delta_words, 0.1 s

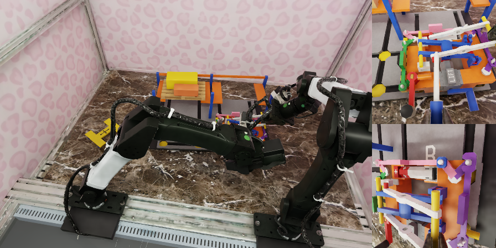R 300 625 588, -51 81 28, 84 54 -2, 7. L 179 606 475, 15 57 81, 99 -2 -17, 12. Camera 746, 0 74 67, 100 0 0

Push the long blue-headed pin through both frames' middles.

R right 1 down 3 tipaway 0 close 7 L tipaway 0 close 12
